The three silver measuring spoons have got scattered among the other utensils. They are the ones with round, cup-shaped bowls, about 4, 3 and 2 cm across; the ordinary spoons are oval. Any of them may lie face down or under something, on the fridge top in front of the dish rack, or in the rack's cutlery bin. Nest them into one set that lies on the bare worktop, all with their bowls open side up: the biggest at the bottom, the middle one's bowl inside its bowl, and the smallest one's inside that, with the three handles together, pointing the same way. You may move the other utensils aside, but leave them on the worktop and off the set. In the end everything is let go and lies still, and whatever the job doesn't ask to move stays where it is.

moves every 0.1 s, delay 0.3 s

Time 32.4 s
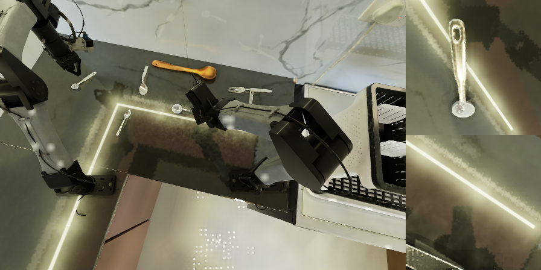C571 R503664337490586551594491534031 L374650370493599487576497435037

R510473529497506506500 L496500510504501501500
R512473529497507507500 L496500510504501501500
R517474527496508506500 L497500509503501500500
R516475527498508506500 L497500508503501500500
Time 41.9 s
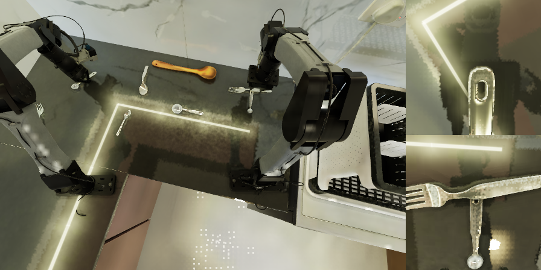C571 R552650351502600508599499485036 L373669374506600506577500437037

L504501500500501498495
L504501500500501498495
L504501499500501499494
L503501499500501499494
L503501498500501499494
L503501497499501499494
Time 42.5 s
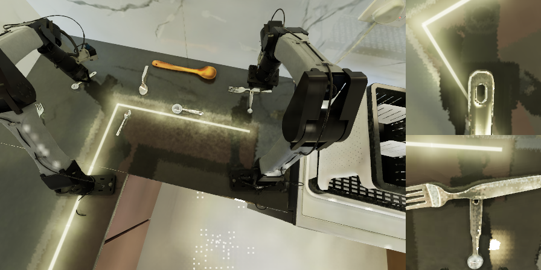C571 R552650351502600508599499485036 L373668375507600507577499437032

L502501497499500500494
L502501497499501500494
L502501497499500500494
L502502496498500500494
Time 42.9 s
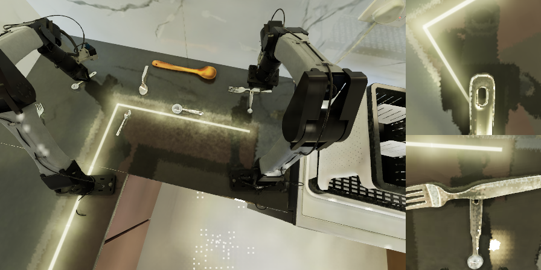C571 R552650351502600508599499485036 L374668375507599508577500437023

L502501496498500500494
L501501496498500500495
L501502496498500500495
L501501496498500500495
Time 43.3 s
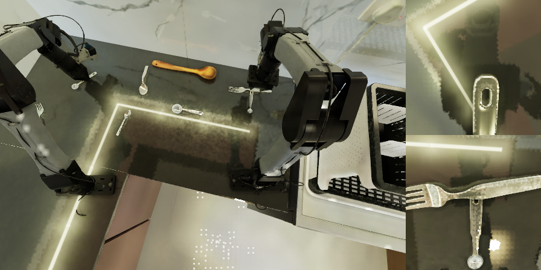C571 R552650351502600508599499485036 L374668375508599509577500437014

L501501496498500500495
L503487496498501500507
L505473496
L517466496499505500500
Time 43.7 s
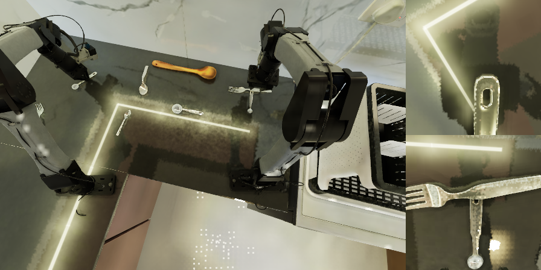C571 R552650351502600508599499485036 L374668375508599509577500437012

L525461503503508501500
L535458503504510501500
L526462506506508502500
L526466504506509502500
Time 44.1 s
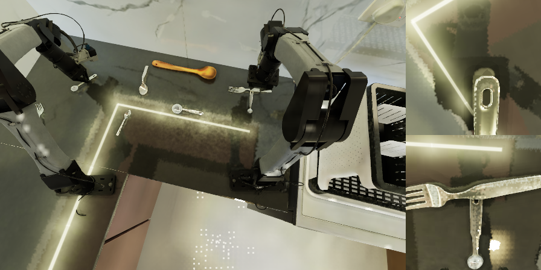C571 R552650351502600508599499485036 L376666371510600501576493436012

L530471499504510502500
L535474494503512501500
L530477494503510501500
L530480489501510501500
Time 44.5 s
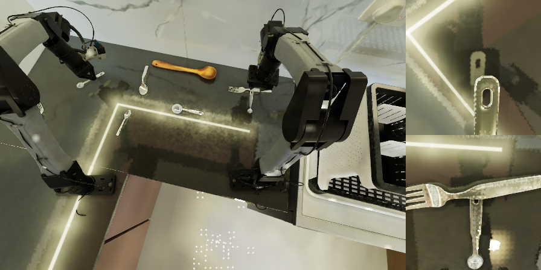C571 R552650351502600508599499485036 L387661370510599501570493429012

L532483486500511501500
L536483483500512501500
L530483487501510501500
L530482487502510501500
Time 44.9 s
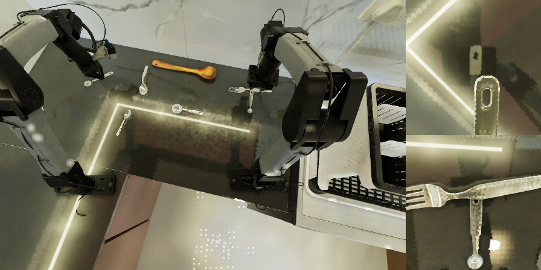C571 R552650351502600508599499485036 L398657368511599500562493422012

L532483486502511500500
L535483483502512500500
L529484487502510500500
L529484486502510500500
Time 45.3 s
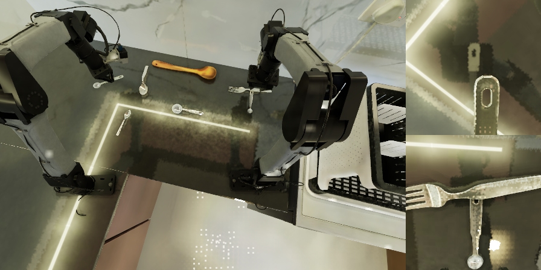C571 R552650351502600508599499485036 L409656364511599497553492416012

L531484485502510500500
L535483482502511500500
L529484485503509500500
L529484485503509500500
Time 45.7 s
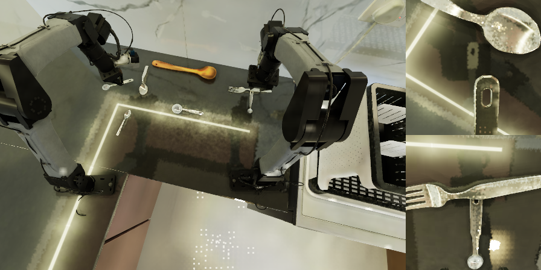C571 R552650351502600508599499485036 L420655360511599496544491411012

L531485484503509500500
L535484483503510500500
L528485486502507500500
L527485486503507499500
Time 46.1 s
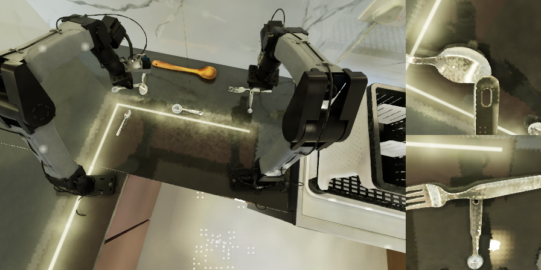C571 R552650351502600508599499485036 L431653355511599495533491406012

L530485485503507499500
L535484483503509499500
L529485486503507499500
L529484487503507499500
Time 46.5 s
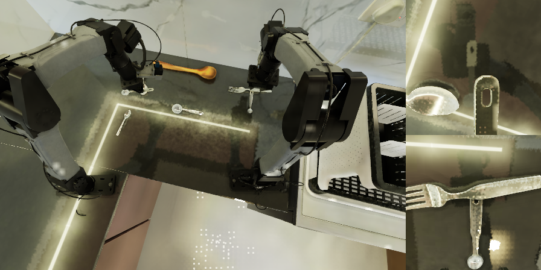C571 R552650351502600508599499485036 L441653350511599493522491403013

L531483488504507499500
L537481487505508499500
L531482491505506499500
L530484491504506499500
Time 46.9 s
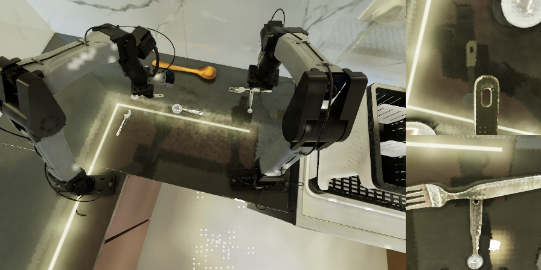C571 R552650351502600508599499485036 L451652344511599492512491401013

L532485489504507499500
L536486488504508498500
L530490489503507499500
L524493490503505500500
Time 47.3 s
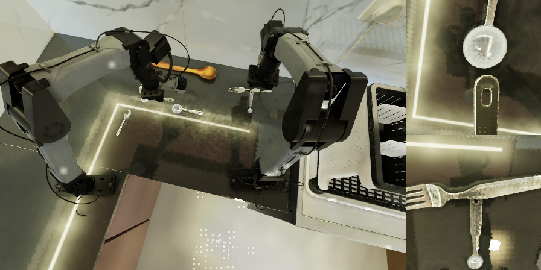C571 R552650351502600508599499485036 L462649339512599494502493400013

L521494492503504500500
L520493494503504500500
L520493494503503500500
L517494496503503500500
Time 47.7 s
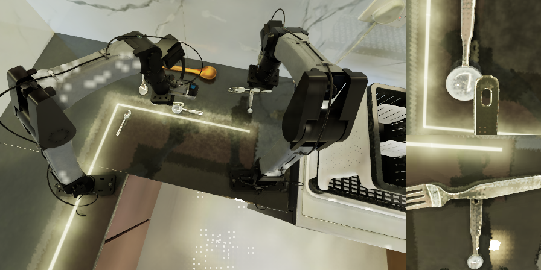C571 R552650351502600508599499485036 L471647334513599495492496400013

L512494498
L509497500
L508499501502500500500
L508501500502501501500
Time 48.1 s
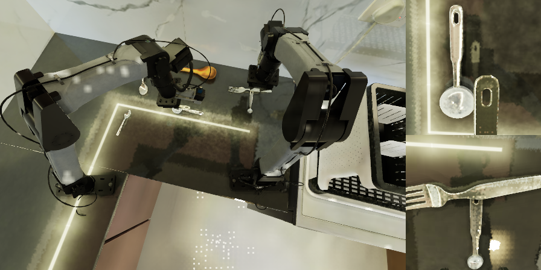C571 R552650351502600508599499485036 L477647331514599495487497401013

L508503500
L509503500503501500500
L507501502
L503500501
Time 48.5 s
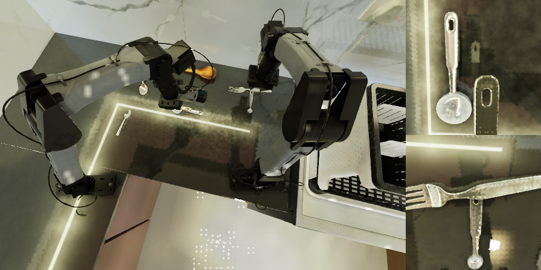C571 R552650351502600508599499485036 L478647329514599494486496401013

hold
hold
hold
hold
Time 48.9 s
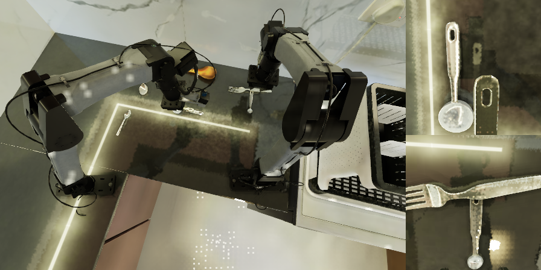C571 R552650351502600508599499485036 L480648329515599496485498401013

L499500502
L499500502
hold
hold
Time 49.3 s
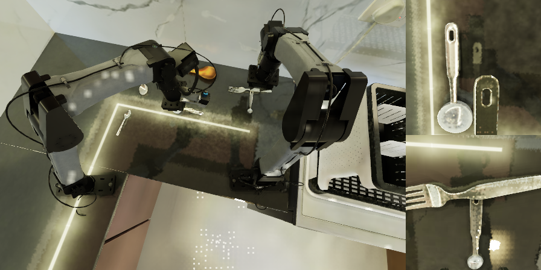C571 R552650351502600508599499485036 L480648329515599496485498401013

hold
R501514505 L508510506
R502527510 L516519512501500501500
R503539508498501500500 L521526515
R504549498492501500500 L520523515502499500500
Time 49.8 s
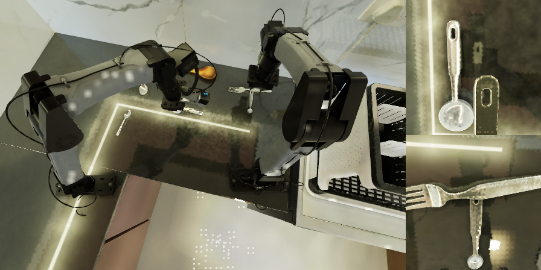C571 R552650352502600509599499485036 L480648329514599497486499401013

R503551491490501500500 L518516513503499499500
R503542490491501500500 L515508512503499499500
R502537488492501500500 L511507509503499499500
R502534487492501500500 L509507508503499498500
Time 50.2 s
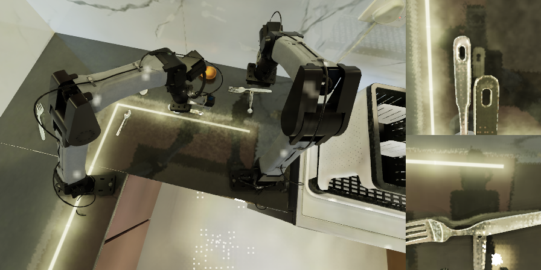C571 R553656359502599516599500484036 L485658333511599496486498401013

R502533485492501500500 L507507506
R502532485492500500500 L503508503
R501528484492500500500 L500508501
R501525484491500500500 L499511499
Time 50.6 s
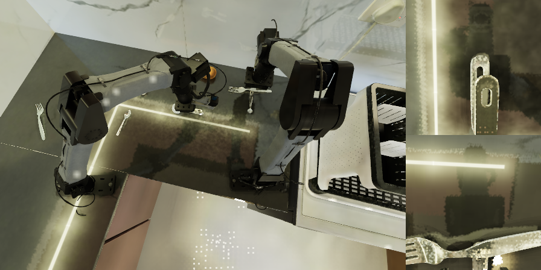C571 R553662360502599516599500484036 L488661335512599499487501401013

R501522485492500500500 L498512499
R501521485492500500500 L498514498
R501520485492500500500 L498513498
R501520486492500500500 L498510498
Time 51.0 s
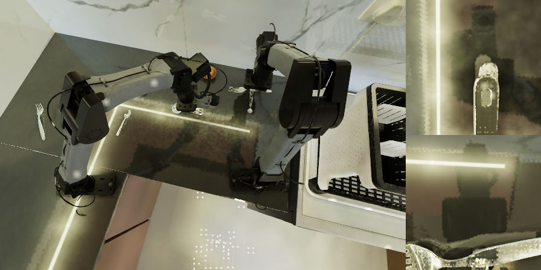C571 R553664360502599515599500484036 L489662336514599500487502401013

R501520486492500500500 L498507498
R501520486492500500500 L498505499
R501519486493500500500 L498505499
R501519486493500500500 L498505499
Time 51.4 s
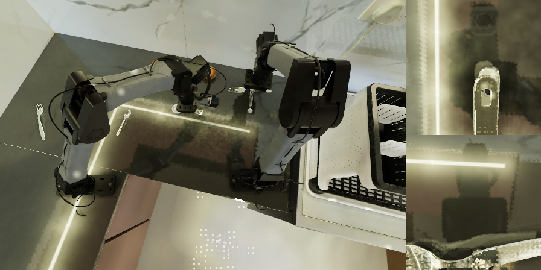C571 R553664360502599515599500484036 L489665336513599500487502401012

R501516487494500500500 L498505499
R501516487494500500500 L498505499
R501516487494500500500 L499504499
R501516487494500500500 L499503499
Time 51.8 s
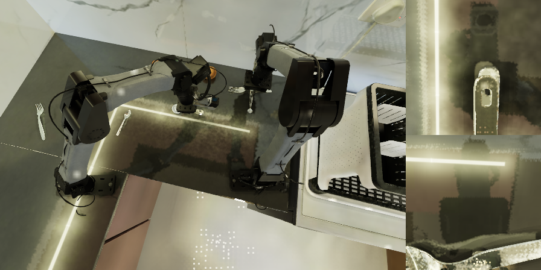C571 R553665359502599514599500484036 L489665336513599500487502401012

R501516487494500500500 L499503499
R501516487494500500500 L499503499
R501515487494500500500 L499503499
R500515487494500500500 L499503499
R500515488494500500500 L499503499
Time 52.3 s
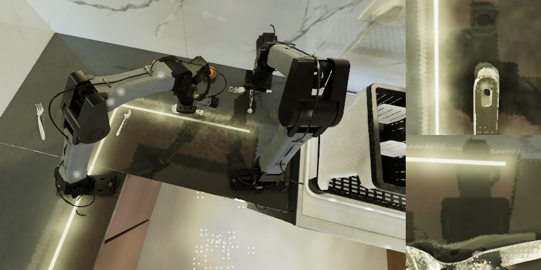C571 R553665359501599514599501483036 L489665336513599500487502401012

R500515488494500499500 L499503499
R500515488494500499500 L499503499
R500515488494500499500 L499503499
R500515488494500499500 L499502499
R500515488494500499500 L499502499
R500515488494500499500 L499502499
R500515488494500499500 L499502499
R500515488494500499500 L499502499
R500515488494500499500 L499502499
R500515488494500499500 L499502500
R500515488494500499500 L499502499
R500515488494500499500 L499502500
R500515488494500499500 L499502500
R500515488494500499500 L499502500
R500515488494500499500 L499502500
R500515488494500499500 L499502500
R500515488494500499500 L499502500
R500515488494500499500 L499502500
R500515488494500499500 L499502499
R500515488494500499500 L499502500
R500515488494500499500 L499502499
R500515488494500499500 L499502499
R500515488494500499500 L499502500
R500515488494500499500 L499502500
R500515488494500499500 L499502499
R500515488494500499500 L499502500
R500515488494500499500 L499502500
R500515488494500499500 L499502500
R500515488494500499500 L499502500
R500515488494500499500 L499502499
R500515488494500499500 L499502500
R500515488494500499500 L499502500
R500515488494500499500 L499502500
R500515488494500499500 L499502500
R500515488494500499500 L499502500
R500515488494500499500 L499502500
R500505490494500499500 L499502499
R501494493494500499500 L499502500
R500494490495500499500 L499502500
R500494493 L499502499
R500493499 L499502500
R500496499 L499502500
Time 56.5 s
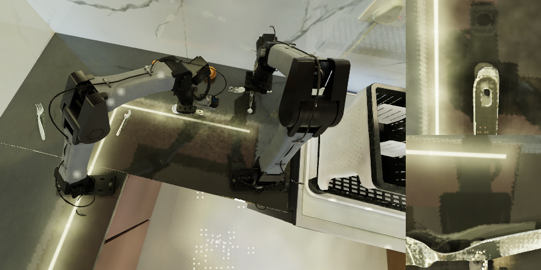C571 R553666356501600508599501483036 L489665336513599500487502401012

R500498502503500499500 L499502499
R500499503503500499500 L499502499
R500500503 L499502500
R500501503 L499502500
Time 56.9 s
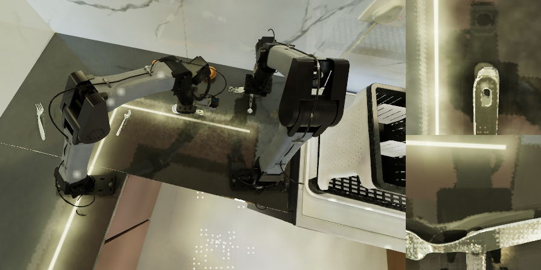C571 R553667354501600506599500483036 L489665336513599500487502401012

R500503503 L499502499
R500505503 L499502500
R500505502 L499502500
R500504500 L499502500
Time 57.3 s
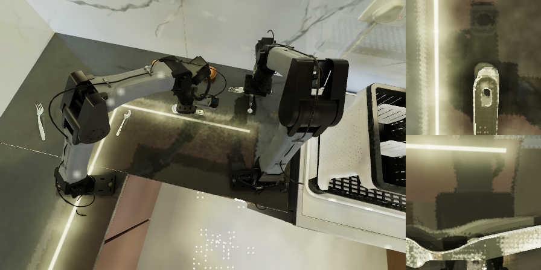C571 R553668355501600508599500483036 L489665336513599500487502401012

R500504500 L499502500
R500504500 L499502500
R500504500 L499502500
R500504500 L499502500
R500504500 L499502500
R500504500 L499502500
R500504500 L499502500
R500504500 L499502500
R500504500 L499502500
R500504500 L499502500
R500504500 L499502499
R500504500 L499502500
R500505500 L499502500
R500506500 L499502499
R500506500500500499495 L499502500500500501518
R500506500500500499495 L499502500500500501518
R500506500500500500494 L499502497499500501509
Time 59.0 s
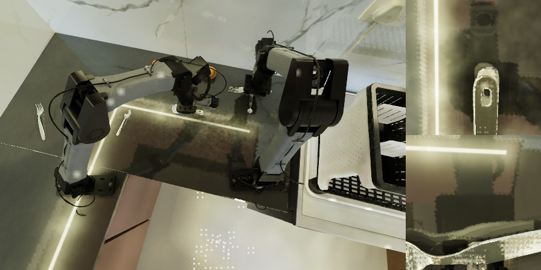C571 R553668355501600508599501483036 L489665336513599500487502401012

R499506498499500500494 L498503496
R499506498499500500494 L498503496
R499506497498500500494 L498503496
R499506496498500500494 L498503496
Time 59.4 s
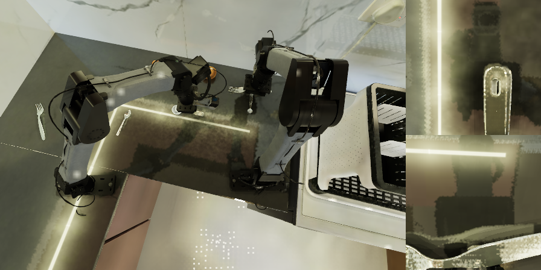C571 R553668356501599510599500483030 L489665337513599502487503401029

R499506496498500500494 L498503496
R499506496498500500494 L498503496
R499506496497500500494 L498503496
R499506496497500500494 L498502496
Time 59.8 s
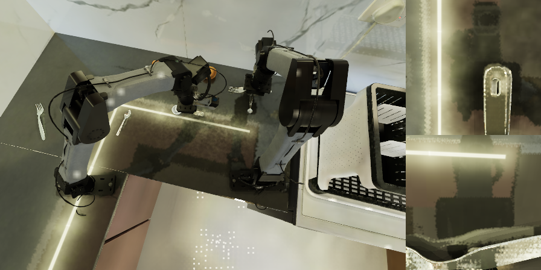C571 R553668356501599511599500483022 L489665337513599502487503401029

R499506496497500500494 L498503496
R499506496497500500495 L498502496
R499506496497500500495 L498503496
R499506496497500500495 L498502496
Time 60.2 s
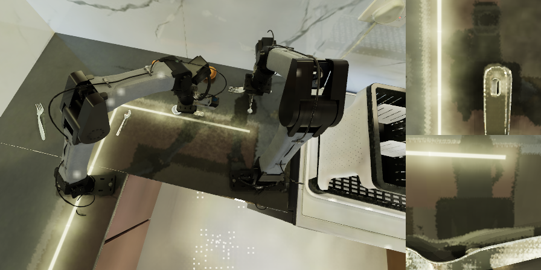C571 R553668356501599511599500483014 L489665337513599502487503401029

R499506496497500500495 L498502496
R499502493497500500507 L498498496
R498499491 L498494496
R497498484 L499484497
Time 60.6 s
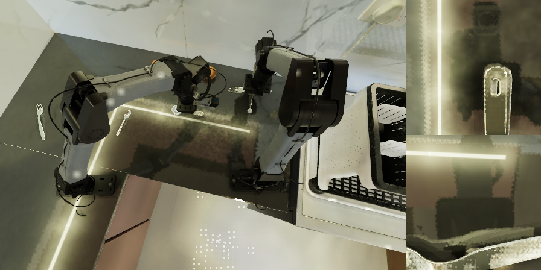C571 R553668356501599511599500483013 L489665337513599502487503401029

R496497479 L500474497
R495494473 L504470501499499495500
R495491474 L512465507501497487500
R493479476501500501500 L512466504500494480500
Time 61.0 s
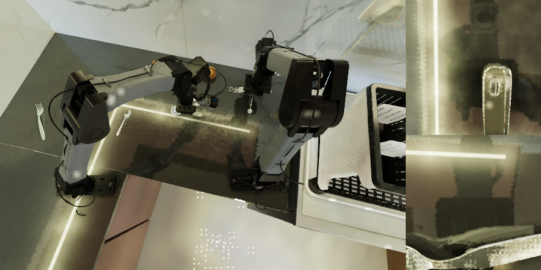C571 R553668355501599511599500483013 L487665335510600499487500401029

R490466479503499501500 L511465501499491474500
R479457489509496505500 L505462498497490472500
R469456497514494509500 L505460497497491472500
R468466497512494510500 L506462495497493477500
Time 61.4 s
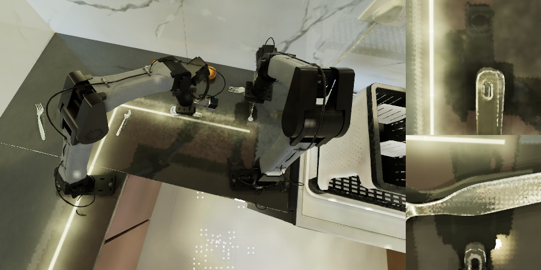C571 R553667345501600506599500483013 L488665334516599498489499401029

R464471496511492513500 L505461492496493476500
R459472496513490515500 L506459492496492473500
R466476498511491512500 L504460495497494478500
R464474496512490514500 L503457493496494477500
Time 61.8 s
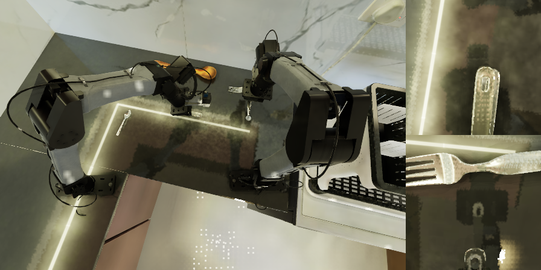C571 R546656344495599516599507489013 L488663333536593498499498400029

R460474496513489515500 L503456491497494474500
R467478495511490512500 L502459493497495479500
R464476493512489513500 L500456491495495478500
R461477491513488515500 L500454490496495474500
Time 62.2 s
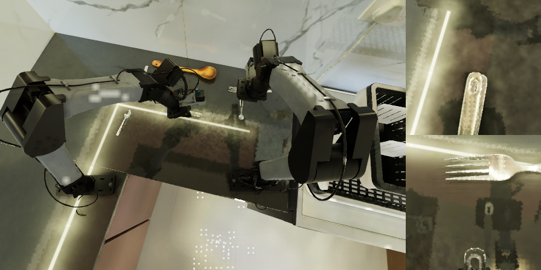C571 R537651343482595526598519498013 L488660330554584499506495400029

R455476487514485517500 L493450485495494471505
R453475484514484519500 L491447482494495470505
R452478481513484519500 L488446478492496470505
R452479479513484520500 L485448476491497470500
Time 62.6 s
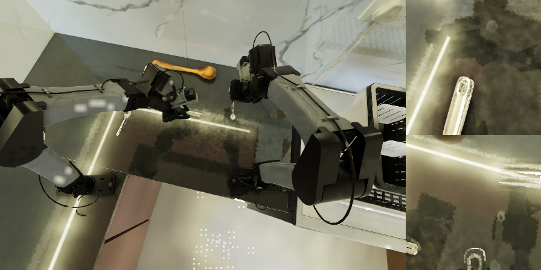C571 R527646342467588536594531512013 L486655327570572501512491401031

R454478478512484520500 L481449474491498471500
R457478477511485519500 L478450473490499472500
R468482481507489514500 L484459480492500480500
R472483481505489513500 L482462479492501481506
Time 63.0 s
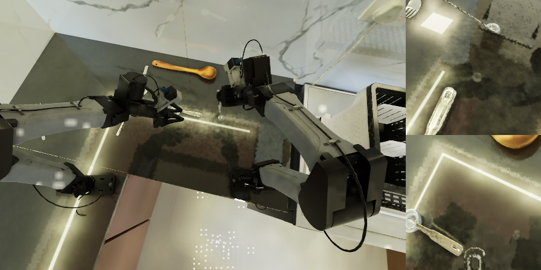C571 R513642339447573543584542533013 L481645321587548505515483403036

R471481482507489514500 L478460479494501480506
R473481482507489513500 L477462479495502481500
R473479479507489513500 L476462478496502482500
R473478479507488514500 L474464476496502482500
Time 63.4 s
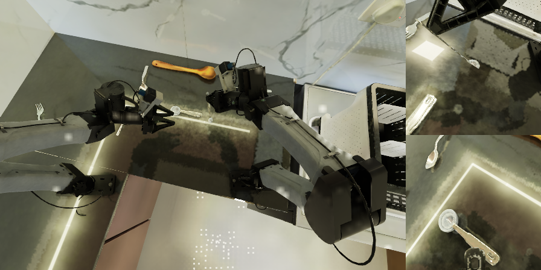C571 R504639335433560543574549547013 L475638315596529506514473405040

R474479479507489513500 L474467477497502484500
R473477476507487514500 L473469475496503485500
R471474473508485515500 L472471474497503485500
R478478477506488511500 L480476480498503489500
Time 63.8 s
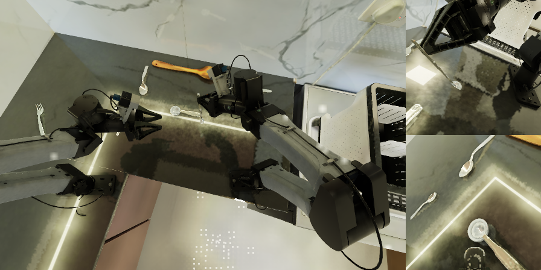C571 R496634331422547541562551560013 L466629308599510507510469406042

R479478474506487511500 L491483485497503493500
R476474473508486513500 L497484488499503494500
R473469468510483515500 L498484492502502495500
R474470465509483515500 L499486496502501497500
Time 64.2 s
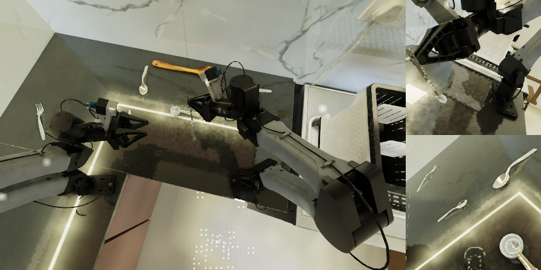C571 R488629326412533535548551571013 L458624301600497507506465407042

R477474464508483514500 L500486498503501497500
R481479467506484512500 L500487498504501498500
R485486472503487508500 L500488499504501498500
R488488476502489507500 L500488499505501498500
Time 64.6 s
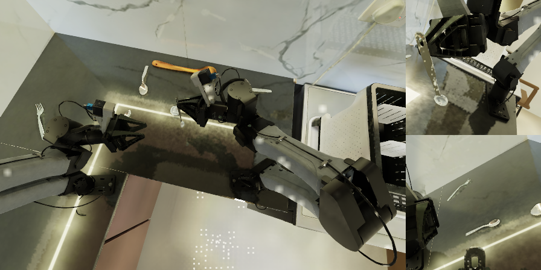C571 R480619318404513525528545585013 L458623299600494507504461408042

R491488478502491506500 L501488499505501498500
R492490481502492505500 L501488499505501498500
R494491484501493504500 L500488499505501498500
R494492486501494504500 L500488500505500498500
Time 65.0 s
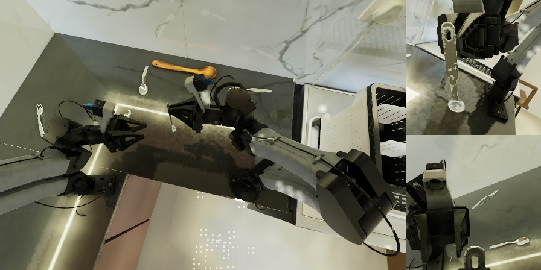C571 R475613311401501513513539591013 L458623299600494507504461408042

R495493486501494503500 L500488500505500498500
R495494486501494503500 L500488500505500498500
R496493487501494503500 L500488499505501498500
R496493488500494503500 L500488499505501498500
